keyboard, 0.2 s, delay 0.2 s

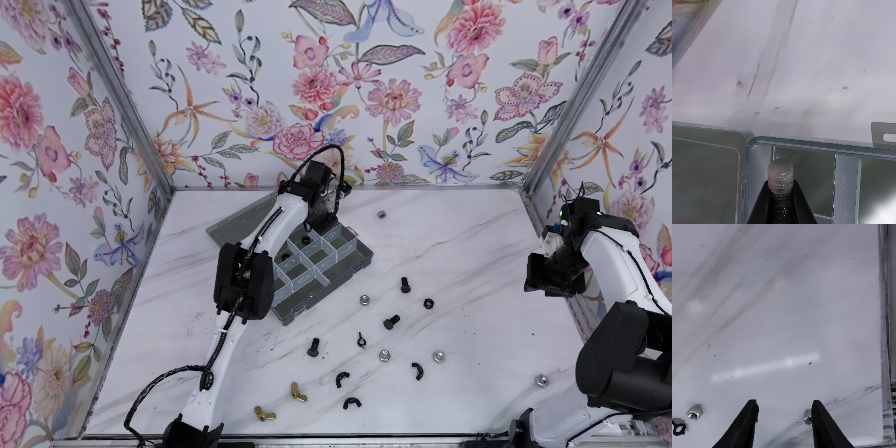R 434 732 430, 0 99 13, 97 3 -25, 41. L -43 816 696, 16 88 44, 68 22 -70, 15. Camera 870, -1 76 64, 100 1 0

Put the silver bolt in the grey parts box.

R> x1 L> f1 x14
